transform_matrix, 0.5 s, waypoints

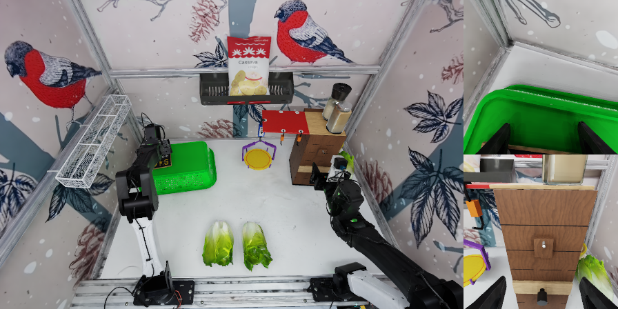R 352 -281 252, 99 -9 -7, -9 -100 0, 78. L 587 418 114, 69 23 -69, 32 -95 0, 69. Camera -130 67 884, 66 0 -75, -2 -100 -1
right matrix: 0.067 -0.087 0.994 0.352 -0.002 -0.996 -0.087 -0.281 0.998 0.003 -0.067 0.252; gripper: 0.078
left matrix: 0.649 0.320 0.690 0.587 0.222 -0.947 0.230 0.418 0.728 0.004 -0.686 0.114; gripper: 0.069

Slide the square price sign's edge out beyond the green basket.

right matrix: 0.068 -0.087 0.994 0.352 -0.003 -0.996 -0.087 -0.281 0.998 0.003 -0.068 0.252
left matrix: 0.477 0.754 0.452 0.524 0.543 -0.657 0.522 0.424 0.691 -0.003 -0.723 0.106; gripper: 0.070
